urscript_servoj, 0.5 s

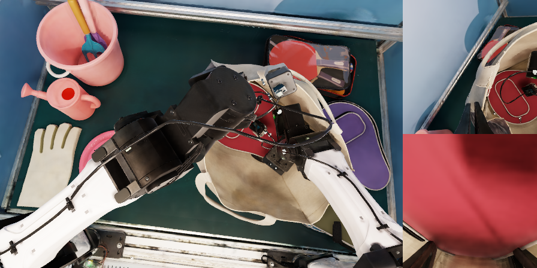R joints 20 97 65 -48 10 -38, 321 -220 60, 20 -12 -97, 82 -52 23, 83. L joints -50 105 124 -51 -20 28, 365 -40 386, 78 -38 -49, -62 -54 -56, 6. Camera 150 7 803, 25 2 -97, 11 -99 1
servoj([0.3449, 1.7003, 1.1297, -0.8439, 0.1697, -0.6689]) # right
rq_move(37) # right
servoj([-0.8700, 1.8354, 2.1666, -0.8835, -0.3578, 0.4858]) # left
rq_move(238) # left

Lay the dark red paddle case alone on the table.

servoj([0.3530, 1.6529, 1.1514, -0.8729, 0.1714, -0.6569]) # right
rq_move(144) # right
servoj([-0.8659, 1.8386, 2.1728, -0.8837, -0.3580, 0.4865]) # left
rq_move(255) # left
